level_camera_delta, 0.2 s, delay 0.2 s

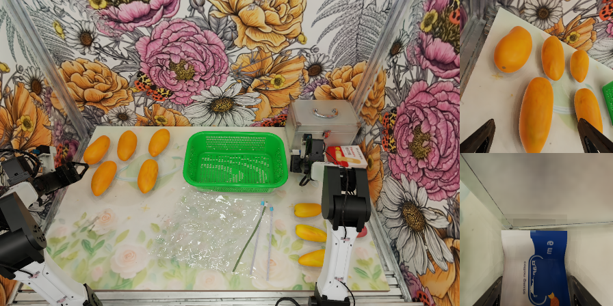R 299 859 693, 4 71 70, 100 0 -5, 69. L -526 756 566, 26 53 81, 87 -49 4, 89. Camera 878, 1 76 65, 100 -1 0

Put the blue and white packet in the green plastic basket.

R500462489501498502491 L500500500500500500499
